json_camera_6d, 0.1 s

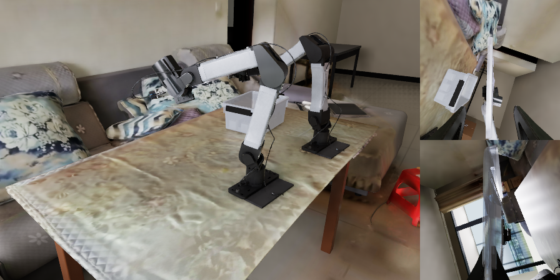R 84 -310 1449, -93 17 -32, 16 99 6, 7. L -98 -199 1186, 6 -19 98, -27 -95 -17, 63. Camera 553, 0 -92 -39
{"right": {"position": [0.084, -0.310, 1.449], "rotation": [-0.329, -0.003, 0.944, 0.158, 0.986, 0.058], "gripper": 0.007}, "left": {"position": [-0.098, -0.199, 1.186], "rotation": [-0.961, 0.257, 0.105, -0.271, -0.948, -0.165], "gripper": 0.063}}

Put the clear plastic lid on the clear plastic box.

{"right": {"position": [0.083, -0.306, 1.453], "rotation": [-0.325, 0.011, 0.946, 0.167, 0.985, 0.046], "gripper": 0.000}, "left": {"position": [-0.095, -0.203, 1.186], "rotation": [-0.962, 0.250, 0.113, -0.267, -0.948, -0.170], "gripper": 0.064}}
